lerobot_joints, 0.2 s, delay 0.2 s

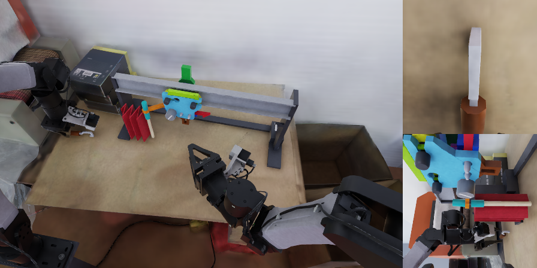R joints 66 115 46 70 23 88, 261 34 142, 74 68 -1, 1 -2 -100, 50. L joints 7 109 75 -52 -5 93, 352 464 28, 5 10 -99, -100 -7 -5, 40. Camera -49 -39 673, 57 10 -81, 17 -99 0
{"right_j1.pos": 66.1, "right_j2.pos": 115.2, "right_j3.pos": 45.7, "right_j4.pos": 70.2, "right_j5.pos": 23.2, "right_j6.pos": 88.3, "right_grip.pos": 54, "left_j1.pos": 7.4, "left_j2.pos": 109.0, "left_j3.pos": 74.8, "left_j4.pos": -51.5, "left_j5.pos": -4.9, "left_j6.pos": 93.1, "left_grip.pos": 43}

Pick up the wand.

{"right_j1.pos": 66.1, "right_j2.pos": 115.2, "right_j3.pos": 45.7, "right_j4.pos": 70.2, "right_j5.pos": 23.2, "right_j6.pos": 88.3, "right_grip.pos": 55, "left_j1.pos": 7.8, "left_j2.pos": 109.3, "left_j3.pos": 72.9, "left_j4.pos": -48.9, "left_j5.pos": -4.9, "left_j6.pos": 93.4, "left_grip.pos": 44}
